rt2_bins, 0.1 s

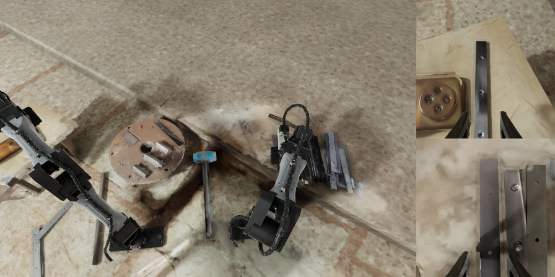R 246 -348 122, 49 -6 -87, -11 -99 0, 39. L 397 605 262, 54 44 -72, 63 -78 0, 32. Camera -182 -45 940, 55 -3 -84, -8 -100 -2

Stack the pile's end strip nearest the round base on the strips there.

0 128 128 128 128 128 128 161 128 128 128 128 128 128 168
